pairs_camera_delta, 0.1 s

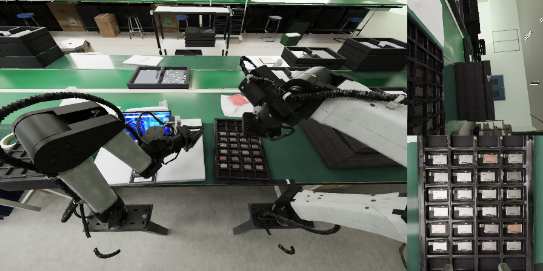R 163 -13 471, 2 23 97, 100 5 -3, 33. L -12 -21 556, 81 -44 38, 9 -56 -83, 22. Camera 558, 1 -62 -79

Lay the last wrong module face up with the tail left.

done
